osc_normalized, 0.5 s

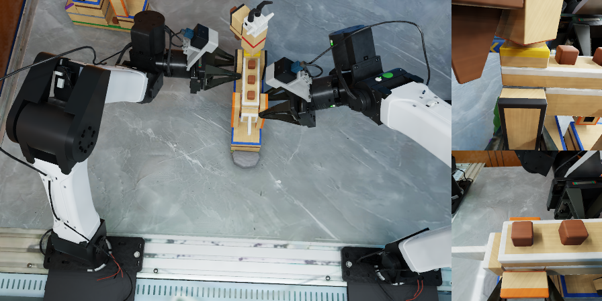R 282 -30 151, -1 87 -49, 100 0 -2, 32. L 377 34 125, 1 -100 -10, -100 -2 1, 31. Camera -30 42 792, 32 0 -95, 4 -100 1

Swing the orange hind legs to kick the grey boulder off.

[0.000, 0.000, -0.054, -0.002, 0.009, 0.000, 1.00, 0.004, 0.004, -0.055, 0.000, 0.000, 0.000, 1.00]
